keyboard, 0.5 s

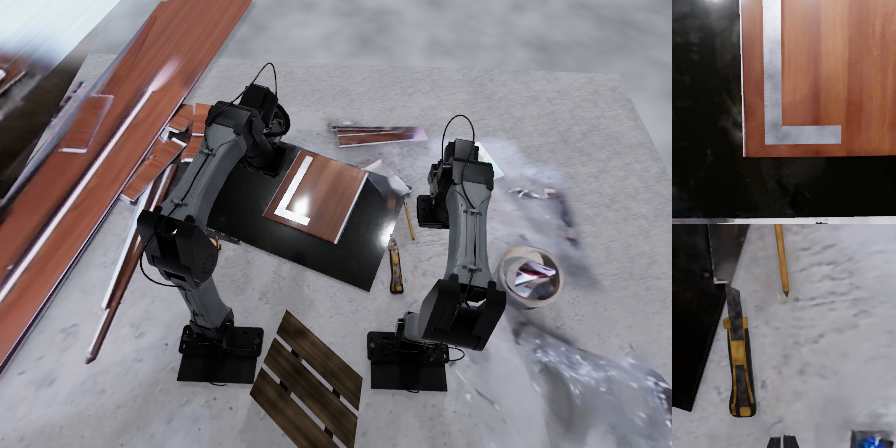R 240 742 413, 0 99 16, 100 0 -2, 3. L -144 708 541, 11 95 29, 93 0 -37, 33. Camera 943, 2 88 48, 100 -2 0

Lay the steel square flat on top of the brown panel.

L> x1
